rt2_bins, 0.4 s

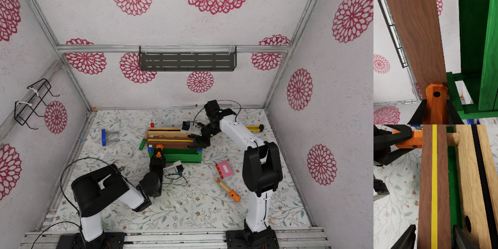R 377 -76 157, 4 64 -77, 100 -4 1, 49. L 336 75 140, 100 -2 0, 0 19 -98, 26. Camera -117 -51 881, 64 0 -77, -1 -100 -1

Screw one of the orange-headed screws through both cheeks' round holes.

0 128 127 130 128 129 128 116 128 128 128 127 128 128 202
